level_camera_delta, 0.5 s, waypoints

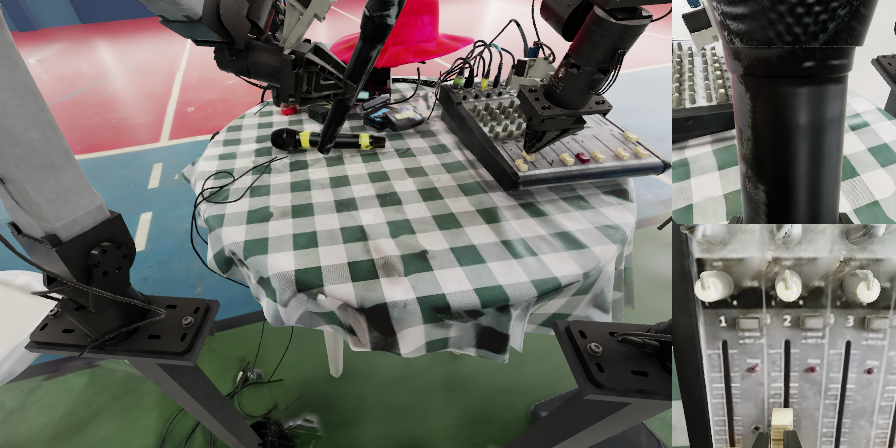R 304 260 448, -3 97 24, 99 0 10, 7. L 11 158 470, 95 24 -20, -20 -2 -98, 36. Camera 338, -3 68 73, 100 5 0

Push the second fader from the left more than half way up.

R497509526494500500499 L500501500501501500464
